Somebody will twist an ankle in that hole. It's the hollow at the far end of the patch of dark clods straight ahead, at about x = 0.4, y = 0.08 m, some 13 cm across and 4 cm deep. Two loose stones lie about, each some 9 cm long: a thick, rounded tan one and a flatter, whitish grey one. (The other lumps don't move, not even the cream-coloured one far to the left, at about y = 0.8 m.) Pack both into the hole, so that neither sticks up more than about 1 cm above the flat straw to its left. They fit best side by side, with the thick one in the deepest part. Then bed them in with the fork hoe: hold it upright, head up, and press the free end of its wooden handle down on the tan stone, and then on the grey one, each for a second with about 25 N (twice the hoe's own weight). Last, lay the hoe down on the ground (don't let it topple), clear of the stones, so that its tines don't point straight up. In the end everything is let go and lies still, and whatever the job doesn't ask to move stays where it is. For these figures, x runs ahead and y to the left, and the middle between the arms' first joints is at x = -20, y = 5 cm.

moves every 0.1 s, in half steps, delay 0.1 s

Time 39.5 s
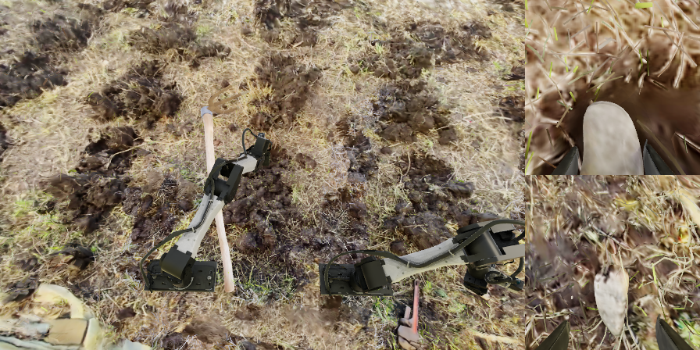C560 R697775293550577461437501422067 L495798445510577563599500485050

hold
L500500500500500500514
L500500500500500500514
L499500499500500500512
L497506494
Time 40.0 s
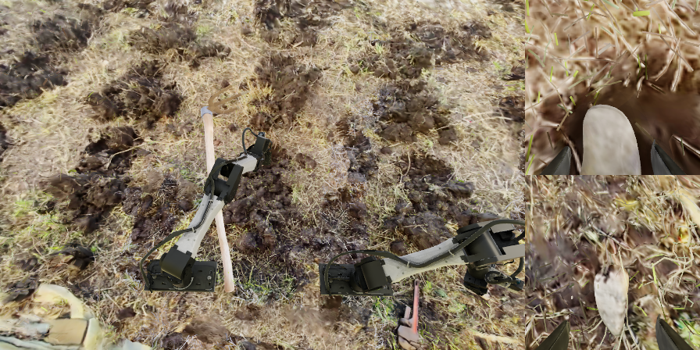C560 R697775293550577461437501422067 L495797445510576564599499485062

L497508494
L496508493
L496508493
L496508493
L496508493
L496508493
L497508491
L499508493
L497508491
L497508491
L497508491
L497508491
L497508491
L497508491
L497508491
L499506493
L500502497
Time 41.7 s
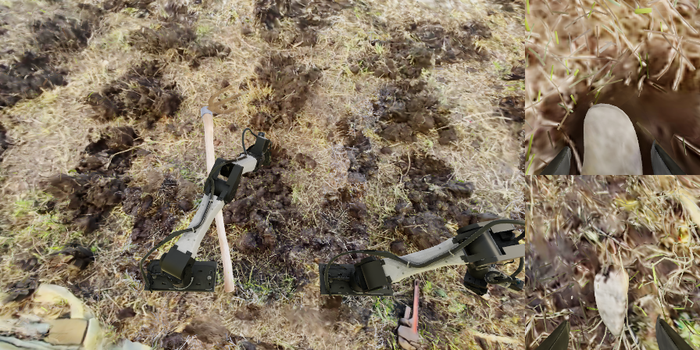C560 R697775293550577461437501422067 L495798445510576564599499485062

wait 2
R503514497499498499500 L499490493
R507526496 L499478487
R516548490497494500500 L499452479
R521560485496492499500 L506412486
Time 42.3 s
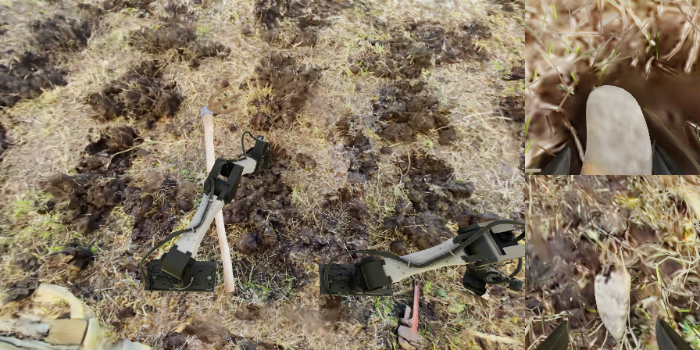C560 R698779293551577461438502422067 L493801440509579561599500485062

R528558478496492499500 L506390483503500497500
R524550473499494501500 L506390483501498499500
R521528473 L507414490
R519512479 L506430486499498499500
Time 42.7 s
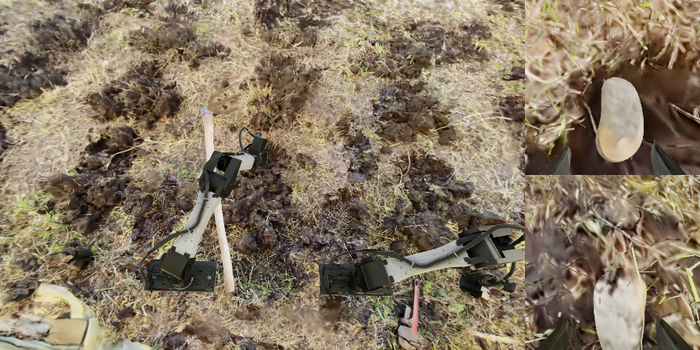C560 R701787292552576461440500420067 L491788438508579561599501485062

R513514482 L504448476
R507516484 L504452473493500499500
R504518484 L509450480
R500520486 L513446487
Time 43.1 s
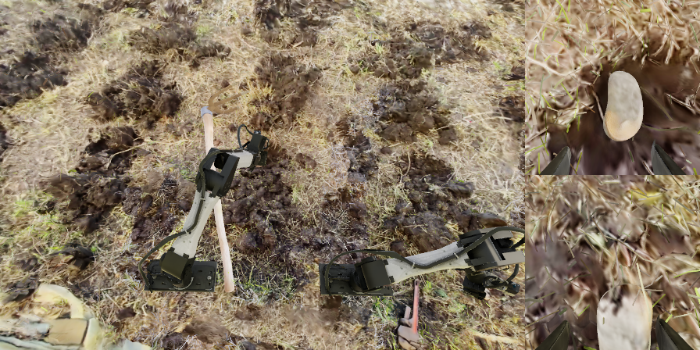C560 R704787291554575461440501420067 L489783434507581558599502485062

R497520486 L513450490499500496500
R494520486 L514456489
R493520487503498506500 L514460489
R493520487503498506500 L514460489499500496500
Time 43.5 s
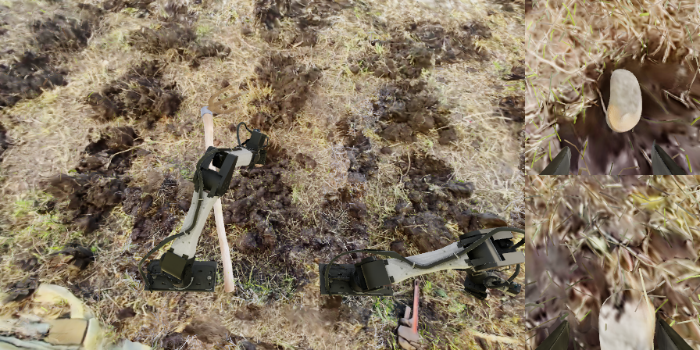C560 R705787291554574461441501420067 L488779433506582557599502486062

R490520490503498506500 L516460487
R487520490503498506500 L517462492
R487518490503498506500 L517466494
R486520491503498506500 L517472494
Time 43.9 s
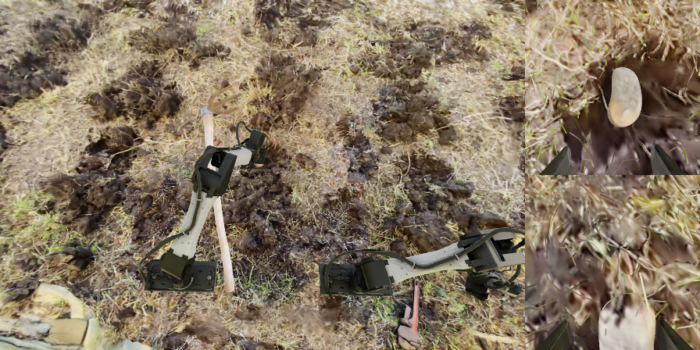C560 R706787290555574461441501419067 L488777432506582557599502486062

R486520491503498506500 L518476493
R486520491504500504500 L518476493
R486520491504500504500 L518474496
R486520491503500506500 L517474494
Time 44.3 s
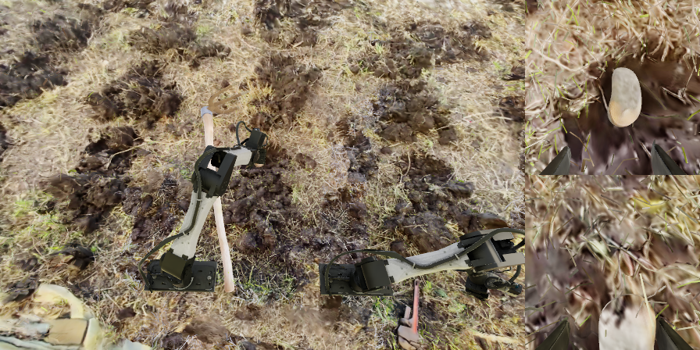C560 R706787290555574461441501419067 L488777432506582557599502486062

R484520493503500506500 L518474496
R486520491503500506500 L518474496
R486520491503500506500 L518474496
R484520493503500506500 L518474496
R484520493503500506500 L518474496
R486520491503500506500 L518474496
R484520493503500506500 L517476497
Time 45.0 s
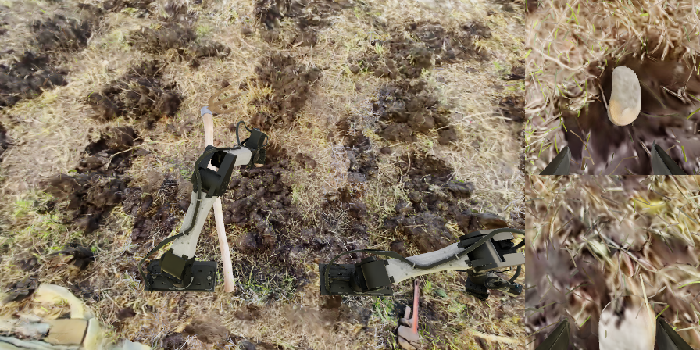C560 R706787290555574461441501419067 L488776431506582556599502486062

R484520493503500506500 L514484497
R486520491503500506500 L507496496
R484520493503500506500 L501504496
R484520493503500506500 L500506494
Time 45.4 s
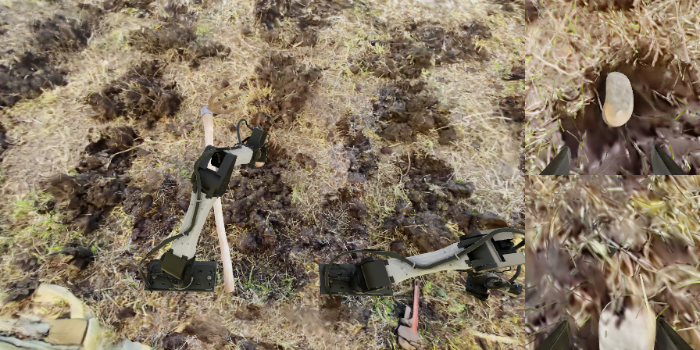C560 R706787290555574461441501419067 L490773432507581558599501486062

R484520493503500506500 L501506496
R486520491503500506500 L501506496
R484520493503500506500 L501504496
R484520493503500506500 L501504496
R484520493503500506500 L501504496
R484520493503500506500 L501506496
R484520493503500506500 L501504496
R483516489503500506460 L503516503
R480514486503500506460 L504526510
R482512493504498504460 L508550523503502497500
R482512498504496507460 L511574534506502497500
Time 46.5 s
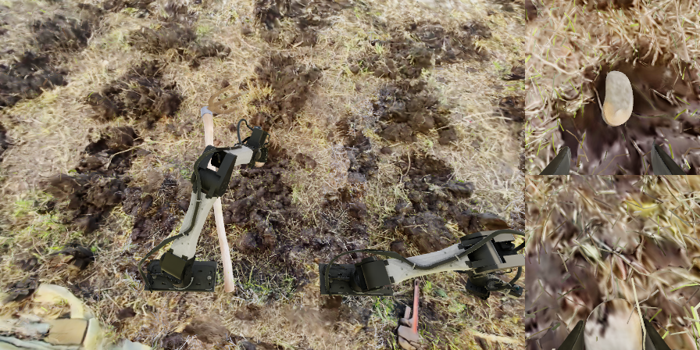C560 R706787288555573460440501420043 L491773432508581558599500486062

R482512498504496507460 L508606534503502500500
R482512498504498507460 L501626524499504504500
R482512498504498507490 L497604514
R482512498504498507490 L497584517
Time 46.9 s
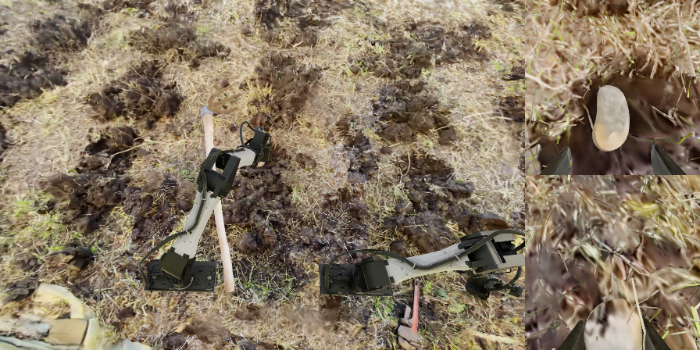C560 R706787288555573460440501420043 L493782438509579561599499485062

R482512498504498507490 L498570524
R482512498504498507490 L498564521
R482512498504498507490 L491574508
R482512498504498507490 L489578503496502504500
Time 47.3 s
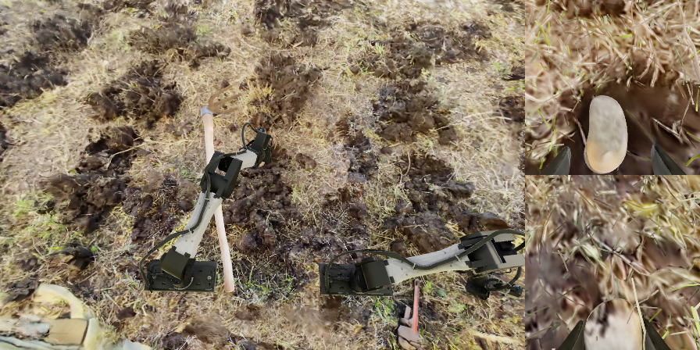C560 R706787288555573460440501420043 L496786442511577563599499484062

R483512497504498507490 L486576503496502504500
R483512497504498507490 L483574500494502503500
R482512498504498507490 L483568500494502503500
R482512498504498507490 L483566500493500504500
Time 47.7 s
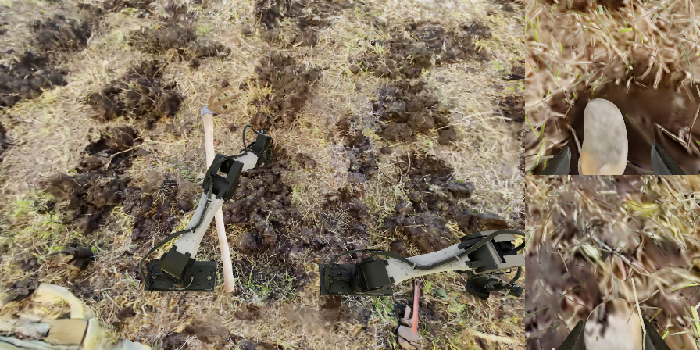C560 R706787288555573460440501420043 L496791443511577563599499484062

R482512498504498507490 L482566501494500506500
R482512498504498507490 L480566500496500504500
R482512498504498507490 L479564496494500506500
R482512498504498507490 L477560494494500506500
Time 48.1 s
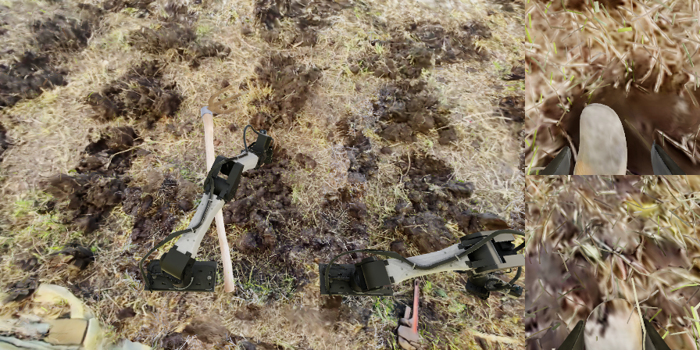C560 R706787288555573460440501420043 L497793444511577563599499484062

R482512498504498507490 L477554494496500504500
R482512498504498507490 L477552494496500504500
R482512498504498507490 L477552494496500504500
R482512498504498507490 L477552494496500504500
R482512498504498507490 L477552494496500504500
R482512498504498507490 L477552494496500504500
R483512497504498507490 L477552494496500504500
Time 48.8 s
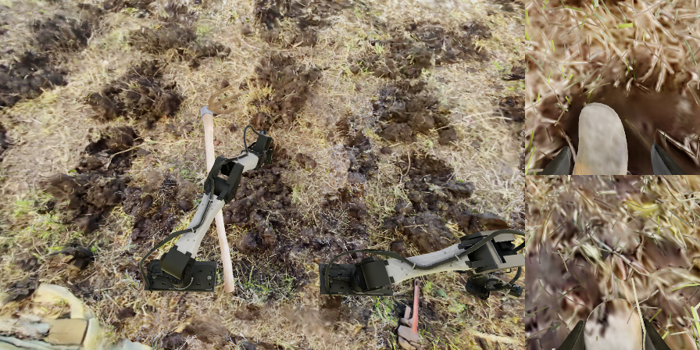C560 R706787288555573460440501420043 L497794444511577563599499484062

R483512497504498507490 L480546491496500504500
R482512498504498507490 L489532494
R482512498504498507490 L499510501
R483512497504498507490 L504496504
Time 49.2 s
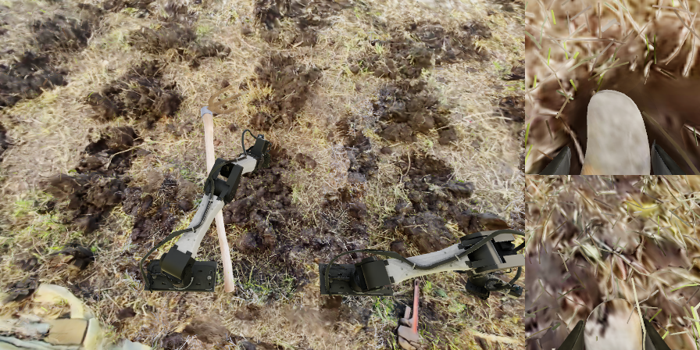C560 R706787288555573460440501420043 L493800443509579561599500484062

R483512497504498507490 L504496504
R482512498504498507490 L503498503
R482512498504498507490 L504498501
R482512498504498507490 L503498503
R483512497504498507490 L504498501
R482512498504498507490 L503498503
R482512498504498507490 L503498503
R482512498504498507490 L504498501
R482512498504498507490 L504498501
R483512497504498507490 L503498503
R483512497504498507490 L503498503
R482512498504498507490 L504498501
R482512498504498507490 L504498501500502500460
